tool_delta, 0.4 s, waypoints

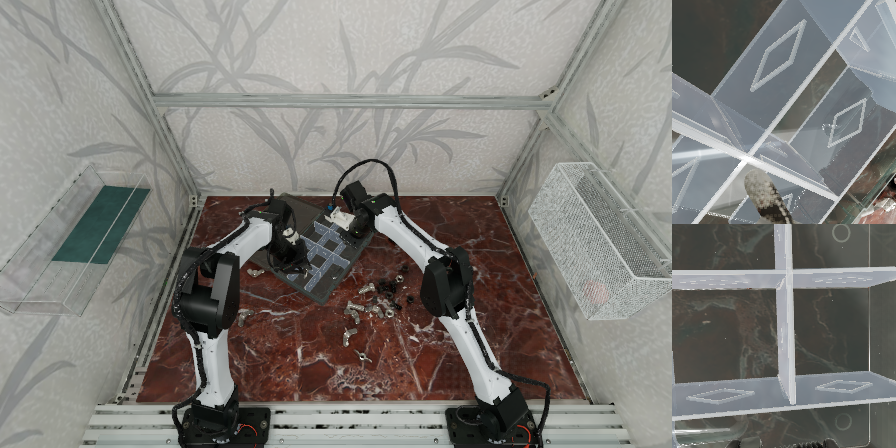R 42 812 608, -23 92 32, 57 -14 81, 34. L -90 814 500, 46 88 4, 86 -46 19, 23. Camera 886, 0 77 63, 100 0 0

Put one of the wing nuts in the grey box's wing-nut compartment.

R487487540503495499489 L499498512500501501513
